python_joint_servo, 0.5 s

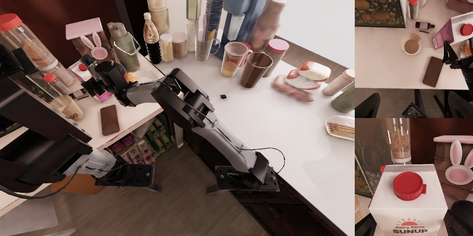R joints 59 147 112 27 1 1, 369 396 143, 52 84 -13, 85 -53 -1, 92. L joints 55 78 98 -85 7 11, 173 435 301, 34 28 -90, 67 -74 2, 92. Camera -79 2 558, 51 5 -86, 3 -100 -4
right.servo_j([1.033, 2.568, 1.959, 0.480, 0.016, 0.013])
right.gripper.move(0.092)
left.servo_j([0.965, 1.354, 1.708, -1.483, 0.119, 0.196])
left.gripper.move(0.092)

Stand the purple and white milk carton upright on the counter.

right.servo_j([1.035, 2.680, 2.087, 0.421, 0.017, 0.012])
